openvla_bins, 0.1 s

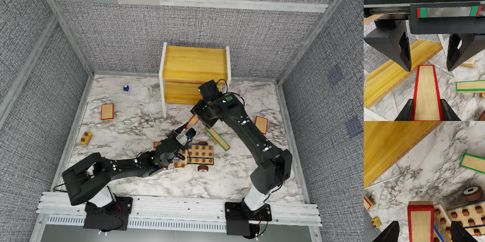R 76 -18 891, -29 15 95, 72 68 11, 62. L 29 27 878, 53 -66 53, 72 68 13, 31. Camera 981, 2 -48 -88

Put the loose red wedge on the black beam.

127 128 130 128 128 128 168 128 128 128 128 128 128 0
